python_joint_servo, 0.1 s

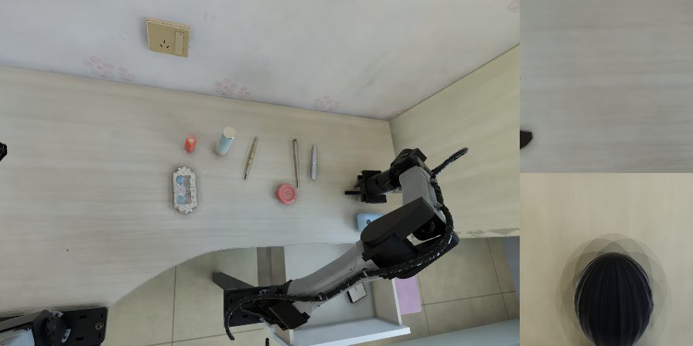R joints -47 131 102 -56 5 43, 302 -576 14, -1 -13 -99, -100 1 1, 42. L joints 12 77 98 -84 7 12, 279 269 309, 47 -2 -88, -4 -100 1, 93. Camera 146 8 705, 27 -32 -91, -4 -95 32
right.servo_j([-0.812, 2.291, 1.789, -0.982, 0.096, 0.759])
right.gripper.move(0.042)
left.servo_j([0.211, 1.351, 1.719, -1.460, 0.119, 0.212])
left.gripper.move(0.093)

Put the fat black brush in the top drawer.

right.servo_j([-0.812, 2.291, 1.788, -0.982, 0.097, 0.758])
